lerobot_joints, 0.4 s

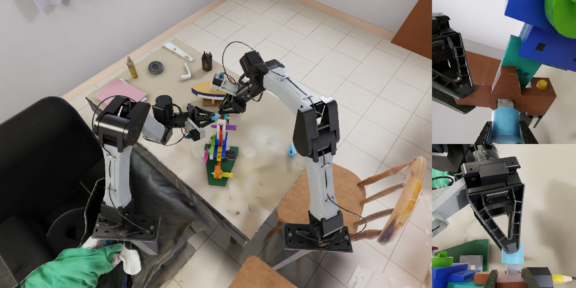R joints 26 129 116 -59 -42 -47, 400 13 146, -8 70 -71, 98 -8 -19, 23. L joints -15 124 52 63 63 81, 394 50 103, 20 -98 -8, -31 1 -95, 24. Camera -189 0 857, 53 3 -85, 5 -100 -1
{"right_j1.pos": 26.3, "right_j2.pos": 128.7, "right_j3.pos": 116.4, "right_j4.pos": -58.9, "right_j5.pos": -42.0, "right_j6.pos": -47.5, "right_grip.pos": 25, "left_j1.pos": -14.8, "left_j2.pos": 123.7, "left_j3.pos": 51.7, "left_j4.pos": 62.6, "left_j5.pos": 63.1, "left_j6.pos": 80.7, "left_grip.pos": 27}

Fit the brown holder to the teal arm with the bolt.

{"right_j1.pos": 26.3, "right_j2.pos": 128.7, "right_j3.pos": 116.4, "right_j4.pos": -58.9, "right_j5.pos": -42.1, "right_j6.pos": -47.5, "right_grip.pos": 0, "left_j1.pos": -15.4, "left_j2.pos": 123.8, "left_j3.pos": 51.9, "left_j4.pos": 63.0, "left_j5.pos": 62.5, "left_j6.pos": 80.3, "left_grip.pos": 0}
